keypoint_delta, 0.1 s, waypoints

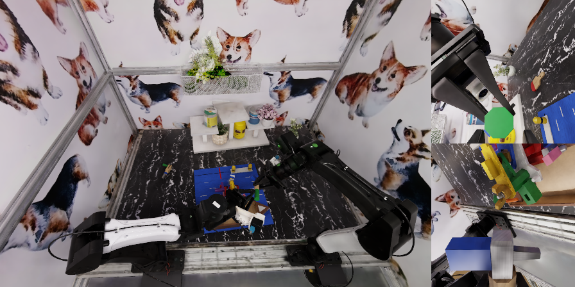R 149 624 344, -70 70 -13, 69 62 -37, 16. L 115 613 297, 81 21 54, -1 94 -35, 32. Camera 863, -1 75 66, 100 2 0

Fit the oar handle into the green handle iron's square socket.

R500499499512512495490491507 L517503509504499498502490500
